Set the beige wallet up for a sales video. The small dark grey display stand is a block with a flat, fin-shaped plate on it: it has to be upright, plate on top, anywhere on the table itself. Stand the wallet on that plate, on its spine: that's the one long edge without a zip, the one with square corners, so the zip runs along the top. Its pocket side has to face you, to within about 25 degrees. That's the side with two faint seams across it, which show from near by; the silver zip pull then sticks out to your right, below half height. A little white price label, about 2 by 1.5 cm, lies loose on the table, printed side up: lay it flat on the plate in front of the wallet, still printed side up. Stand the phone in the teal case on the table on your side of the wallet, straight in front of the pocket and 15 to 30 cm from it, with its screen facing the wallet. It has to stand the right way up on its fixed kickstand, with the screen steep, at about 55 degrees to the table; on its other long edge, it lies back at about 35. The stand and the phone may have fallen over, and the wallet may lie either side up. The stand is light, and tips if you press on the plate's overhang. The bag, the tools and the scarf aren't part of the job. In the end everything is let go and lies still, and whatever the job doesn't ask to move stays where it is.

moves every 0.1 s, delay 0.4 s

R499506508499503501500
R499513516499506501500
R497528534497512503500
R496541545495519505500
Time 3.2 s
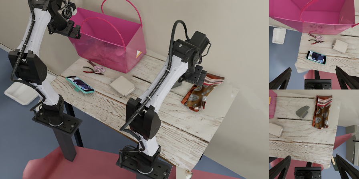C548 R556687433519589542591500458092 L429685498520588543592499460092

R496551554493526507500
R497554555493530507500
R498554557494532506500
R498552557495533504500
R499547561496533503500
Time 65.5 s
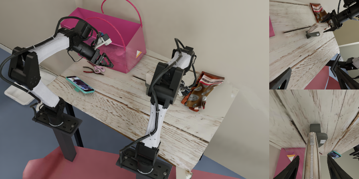C548 R537738471461588526443499418056 L473710476578562492538444426091

R524452497506499496500 L438528493477468486486
R522458498506499496500 L438528497482469487486
R518465500506498495500 L437529499485470489486
R511476502505498496500 L441531499487473492486
R508484502505498496500 L445532497486475494486
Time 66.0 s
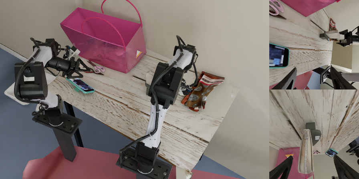C548 R537732467459589521443494418084 L442725474581556516558420484065

R507488502504499497500 L468530498488483496486
R507489501503499497500 L487527501490489497490
R507489502503499497500 L505518501493494497495
R506489502503499497500 L513512500493496495500
R506489502504499497500 L513506499494498495500
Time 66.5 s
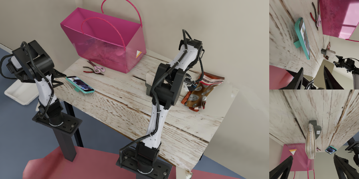C548 R541725466460589523443496418084 L415737475576552540541415533038

R506489502503499497500 L511501499496499495500
R506489502503499497500 L508498498498499496500
R506489502503499497500 L508498498499500497500
R506489502503499497500 L508498498
R507489502503499497500 L507498498
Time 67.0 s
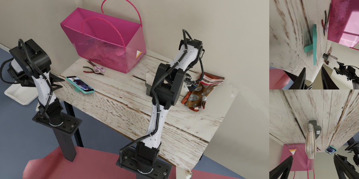C548 R541725466460589523444496418084 L413744477572554542538417541030

R507489502503499497500 L507498498
R507490502503499497500 L507498499
R507490502503500497500 L507498499
R506490502503500497500 L507498498
R507490502503500497500 L507498498
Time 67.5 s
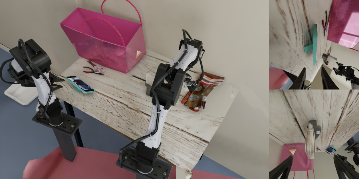C548 R541724466460589523444496417084 L413744477572555542537418543030

R506490502503499497500 L507498499
R506490502503499497500 L507498499
R506490502503499497500 L507498498
R507490502503500497500 L507498498
R507490502503500497500 L507498498
R506492501503500498500 L507498499
R505492501503499498500 L507498499
R505492501502499498500 L506498499
R504492502502499498500 L505498499
R504492502503500498500 L505498499
R504494502502500498500 L505498499
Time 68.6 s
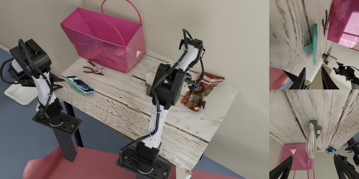C548 R542724466461589524444497417084 L413744476573555542537418543030

R504494501 L505498500
R503494501 L505498500
R504494501502500498500 L504498500
R504494501 L503498500
R504494501 L503499500
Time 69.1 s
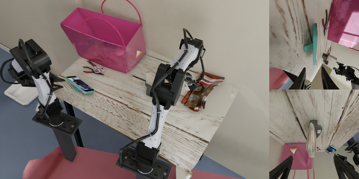C548 R542723466461589524444498417084 L414744476573554542537418543030

R504494501 L503499500
R504494501 L503499500
R504495501 L503498500
R503495501 L503498500
R501496501 L503498500
R501496501 L503499500
R501496501 L503499500
R501496501 L503499500
